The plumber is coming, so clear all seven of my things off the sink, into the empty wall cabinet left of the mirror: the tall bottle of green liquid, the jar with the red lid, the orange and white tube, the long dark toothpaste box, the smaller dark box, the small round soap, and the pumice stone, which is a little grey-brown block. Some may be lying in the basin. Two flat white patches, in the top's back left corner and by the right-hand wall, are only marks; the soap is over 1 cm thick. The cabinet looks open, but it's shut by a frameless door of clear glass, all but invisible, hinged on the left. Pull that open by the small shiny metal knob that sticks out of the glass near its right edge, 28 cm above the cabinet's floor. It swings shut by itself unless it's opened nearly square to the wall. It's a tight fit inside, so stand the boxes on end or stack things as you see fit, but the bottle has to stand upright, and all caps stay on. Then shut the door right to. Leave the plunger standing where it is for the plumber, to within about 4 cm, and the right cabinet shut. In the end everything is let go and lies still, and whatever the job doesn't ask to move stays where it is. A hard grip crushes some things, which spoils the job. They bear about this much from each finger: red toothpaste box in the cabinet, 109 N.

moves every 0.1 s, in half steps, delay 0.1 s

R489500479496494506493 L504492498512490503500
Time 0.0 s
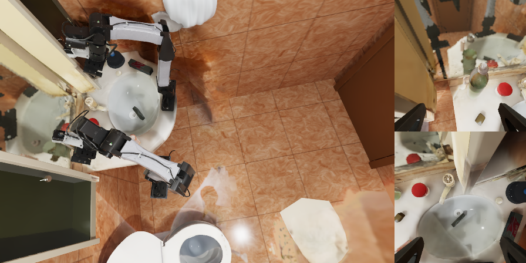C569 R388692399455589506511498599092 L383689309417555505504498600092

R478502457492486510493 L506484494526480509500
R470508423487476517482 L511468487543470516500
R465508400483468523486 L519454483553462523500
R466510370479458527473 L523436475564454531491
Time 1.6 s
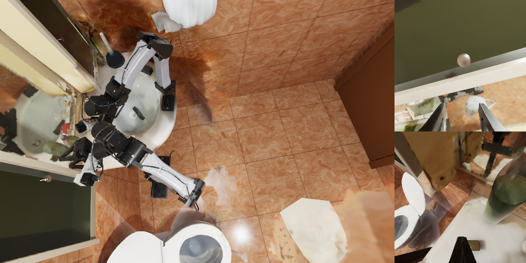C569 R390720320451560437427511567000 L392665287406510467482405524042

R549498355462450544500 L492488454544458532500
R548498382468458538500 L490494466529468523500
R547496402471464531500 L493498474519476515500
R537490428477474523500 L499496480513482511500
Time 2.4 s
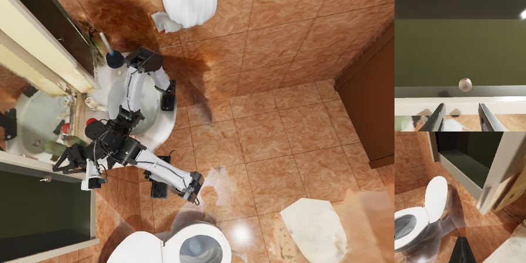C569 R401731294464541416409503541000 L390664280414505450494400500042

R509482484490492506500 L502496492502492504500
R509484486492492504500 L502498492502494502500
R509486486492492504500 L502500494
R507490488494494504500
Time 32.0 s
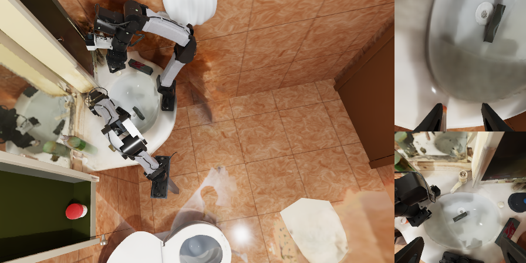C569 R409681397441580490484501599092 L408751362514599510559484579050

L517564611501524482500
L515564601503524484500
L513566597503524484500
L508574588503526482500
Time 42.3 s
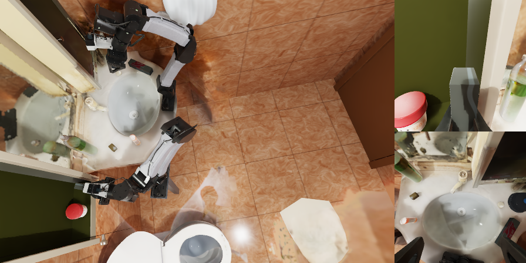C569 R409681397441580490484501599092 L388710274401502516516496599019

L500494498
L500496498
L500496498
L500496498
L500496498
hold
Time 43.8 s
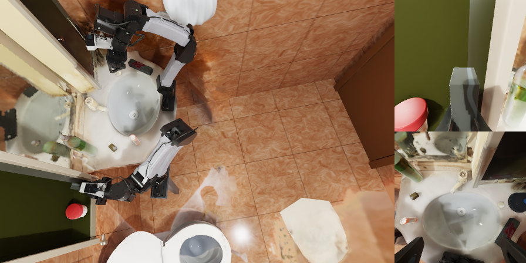C569 R409681397441580490484501599092 L385708274401501515515497599019

L442492499491496512500
L442498499490498510500
L450504498492498510500
L458506500492498510500
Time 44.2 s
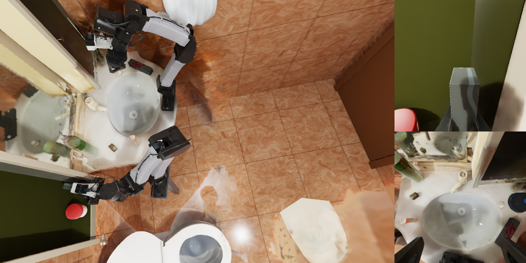C569 R409681398441580490484501599092 L376712274401502516516495599019

L468508500491498512500
L474512501492500510500
L482514501494500508500
L488518505496502504500
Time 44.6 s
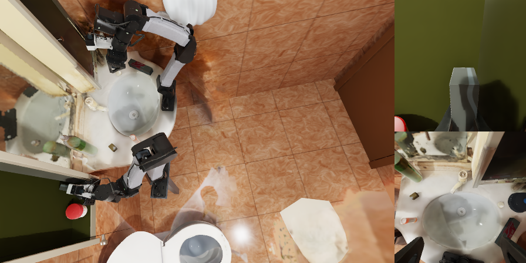C569 R409681398441580490484501599092 L370717274401503516516495599019

L494512506496502504500
L498508506496502504500
L498508508
L500512508
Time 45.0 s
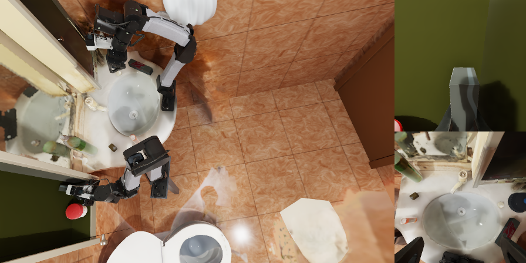C569 R409681398441580490484501599092 L369719273401502516516496599019

L500512508
L502510508
L504508510
L504510510
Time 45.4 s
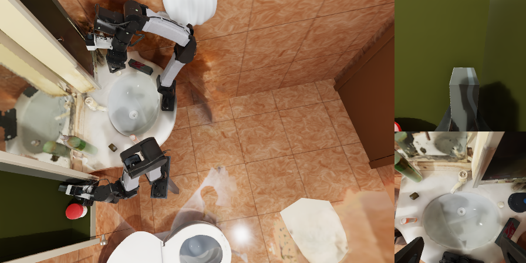C569 R409681398441580490484501599092 L368719273401501516516497599019

L504512510
L504512508
L506514508
L506512506
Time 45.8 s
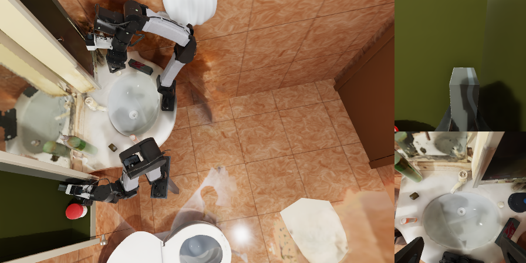C569 R409681398441580490484501599092 L368719274401500517517497599019

L506510506
L502506502
L502504502
hold
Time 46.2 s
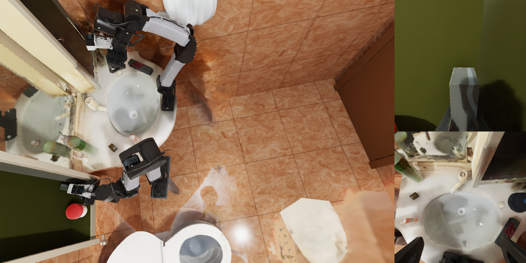C569 R409681398441580490484501599092 L369720274401501517517497599019

hold
hold
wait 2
L500500500500500498514
L500500500500500498511
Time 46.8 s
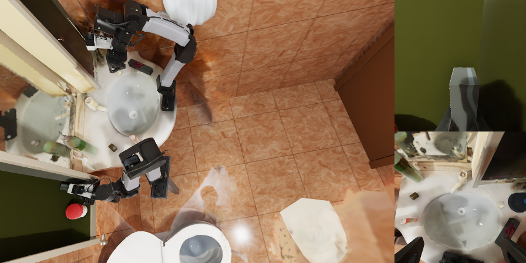C569 R409681398441580490484501599092 L369720274401501517517497599020

L500500500500500498507
hold
hold
hold
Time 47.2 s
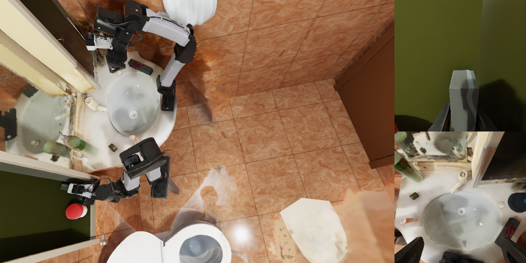C569 R409681398441580490484501599092 L369720274401501517517497599029

L512512503506504492500
L524518509509508488500
L548510504507508488500
L566506499509506488500
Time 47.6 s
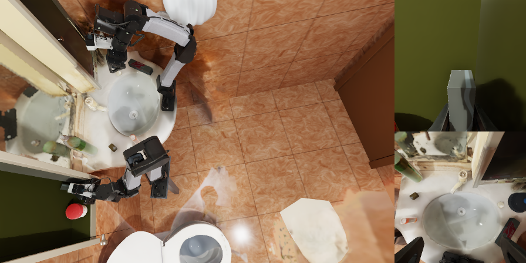C569 R409681398441580490484501599092 L371719275402502517517496598029

L564518493507504482500
L554538497507504474500
L544556502506504466500
L540556504506504462500
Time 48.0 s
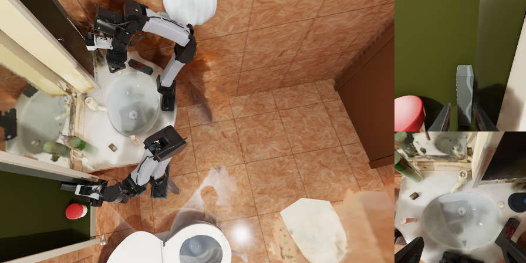C569 R409681398441580490484501599092 L379717272401506514514497599029

L542544506502504462500
L542530504500502464500
L547522510498502464500
L551524518500502462500
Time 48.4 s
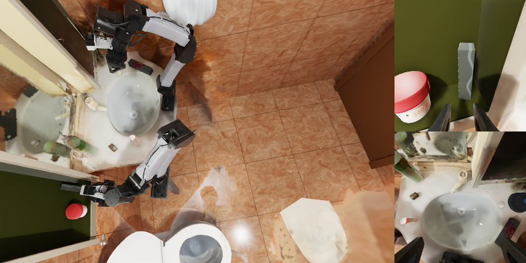C569 R409681398441580490484501599092 L386722271403523510510499599029

L557524529502502458500
L562524537502502456500
L565520555500506452507
L565518567499510448507
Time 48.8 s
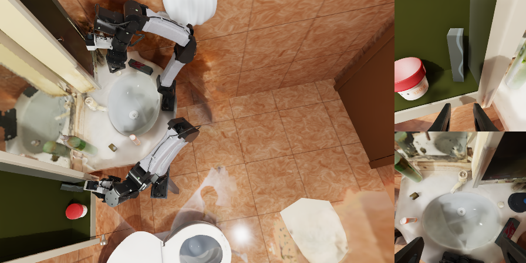C569 R409681398441580490484501599092 L393722275408537509510501599030

L548504590500524452514
L531494605500534458510
L508492618502544464514
L488488619504548468509
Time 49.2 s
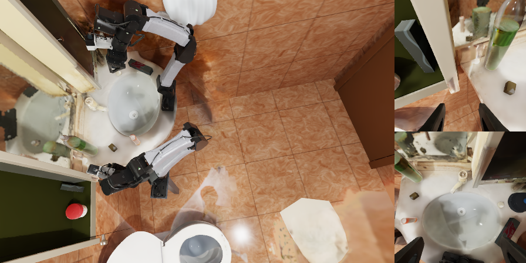C569 R409681398441580490484501599092 L399720293421556526533504594047

L466496628509546470513
L451498635509544472509
L443496647507540482509
L433486651508534492505
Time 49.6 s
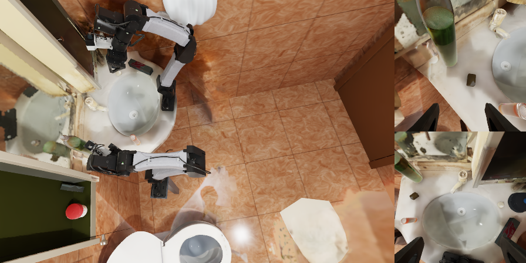C569 R409681398441580490484501599092 L397724314445569548561493579059

L432484660508530500500
L434484663510526504500
L438484669510522508500
L442488673512520509500
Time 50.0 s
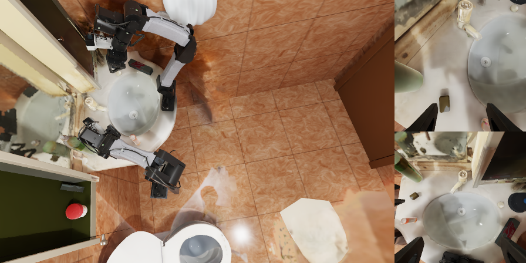C569 R409681398441580490484501599092 L393729340466575557578488562062

L446494675513516511500
L451498677515514511500
L457504678517514513500
L459506680517512513500
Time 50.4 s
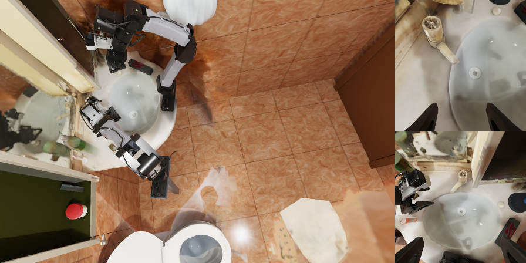C569 R409681398441580490484501599092 L390734366475575561586489549062

L464512674517512513500
L468514668517510513500
L471516652519508513500
L473516639519506511500
